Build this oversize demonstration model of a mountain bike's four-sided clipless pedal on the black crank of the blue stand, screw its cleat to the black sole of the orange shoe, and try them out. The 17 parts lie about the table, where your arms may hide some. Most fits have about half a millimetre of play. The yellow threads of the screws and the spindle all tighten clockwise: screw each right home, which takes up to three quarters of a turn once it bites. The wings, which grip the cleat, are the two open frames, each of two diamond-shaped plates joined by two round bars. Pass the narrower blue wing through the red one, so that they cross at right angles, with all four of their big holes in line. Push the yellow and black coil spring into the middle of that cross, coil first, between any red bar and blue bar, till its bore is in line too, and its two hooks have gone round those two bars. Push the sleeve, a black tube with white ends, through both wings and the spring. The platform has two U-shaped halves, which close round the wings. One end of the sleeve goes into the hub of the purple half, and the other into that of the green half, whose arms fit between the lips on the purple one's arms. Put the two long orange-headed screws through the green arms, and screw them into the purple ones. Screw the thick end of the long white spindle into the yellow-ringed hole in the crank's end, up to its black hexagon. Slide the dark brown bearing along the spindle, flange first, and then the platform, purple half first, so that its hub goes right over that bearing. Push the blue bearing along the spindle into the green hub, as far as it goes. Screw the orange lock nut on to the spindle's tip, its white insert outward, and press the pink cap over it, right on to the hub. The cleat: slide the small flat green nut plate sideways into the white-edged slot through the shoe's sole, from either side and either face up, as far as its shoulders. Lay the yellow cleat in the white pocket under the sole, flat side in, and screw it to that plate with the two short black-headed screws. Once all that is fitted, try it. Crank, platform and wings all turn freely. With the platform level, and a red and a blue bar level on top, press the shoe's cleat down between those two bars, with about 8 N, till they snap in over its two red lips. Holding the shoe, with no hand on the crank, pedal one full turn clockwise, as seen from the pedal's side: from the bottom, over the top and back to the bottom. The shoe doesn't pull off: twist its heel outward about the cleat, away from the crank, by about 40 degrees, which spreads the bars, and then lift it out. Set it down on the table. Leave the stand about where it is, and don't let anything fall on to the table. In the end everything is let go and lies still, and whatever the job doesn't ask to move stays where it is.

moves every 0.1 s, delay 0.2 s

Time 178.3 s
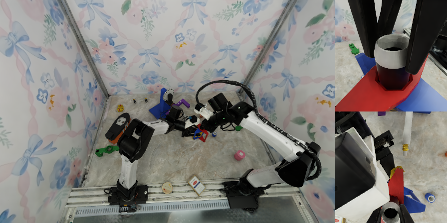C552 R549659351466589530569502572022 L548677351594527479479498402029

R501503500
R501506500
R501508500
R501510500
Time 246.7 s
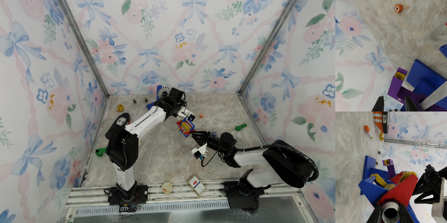C552 R535674349417511554486401498021 L521660387539567563449573455025

R500499498
hold
hold
hold
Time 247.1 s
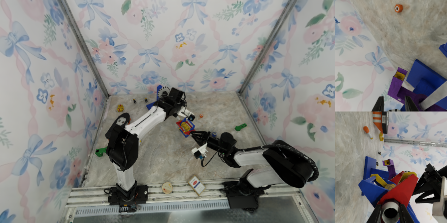C552 R535674349417511554487401500021 L521660387539567563449573455025

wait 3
R501498498
R501496497
R501497497
R500499497
R500502498
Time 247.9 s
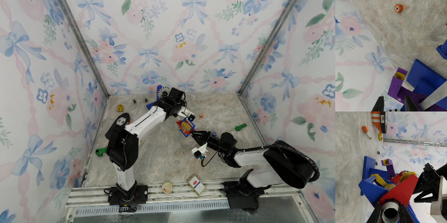C552 R535673349417510554488401499021 L521660387539567563449573455025

R500502498
R500502498
R500502498
R500502498
R500502498
R500502499
R500502499
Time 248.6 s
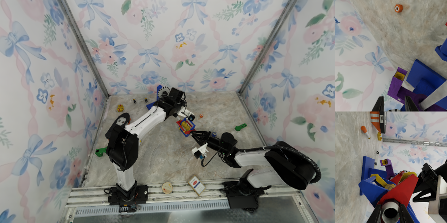C552 R535673349417509554488401499021 L521660387539567563449573455025

R500502499
R500502500
R500502500
R499502502
R499502504
R498502505
R496503506
R496502506
R496499506
R497496505
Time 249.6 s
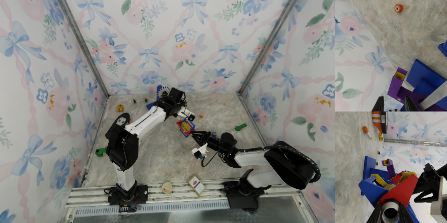C552 R535674349417511554487401500021 L521660387539567563449573455025

R497496505
R497496505
R497496505
R497497504
R497497504
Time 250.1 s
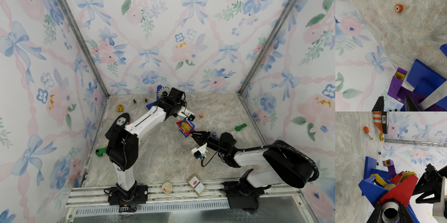C552 R535674349417511554487401500021 L521660387539567563449573455025

R498497504
R500497505
R501497505
R500497504
